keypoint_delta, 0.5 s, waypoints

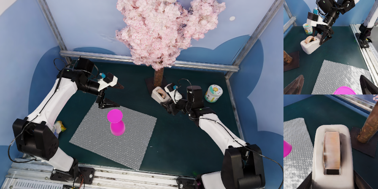R 148 730 453, -61 55 57, 70 3 71, 58. L -83 612 401, 92 38 -10, -10 -1 -99, 95. Camera 896, 2 83 56, 100 -3 0

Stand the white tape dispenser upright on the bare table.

R438429489490491411392488375 L500500500500500495501500504
